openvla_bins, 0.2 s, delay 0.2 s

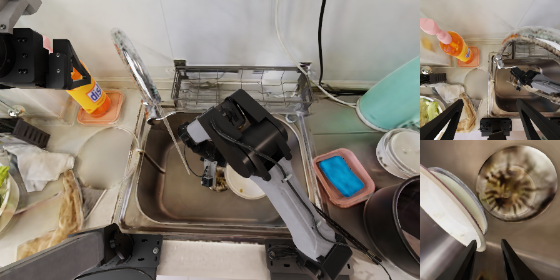R 56 82 717, 48 36 80, -83 -12 55, 42. L -261 -107 311, 4 -4 100, 100 1 -4, 92. Camera 750, -1 -44 -90

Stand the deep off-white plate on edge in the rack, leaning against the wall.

130 129 131 129 127 128 115 128 128 128 128 128 128 255
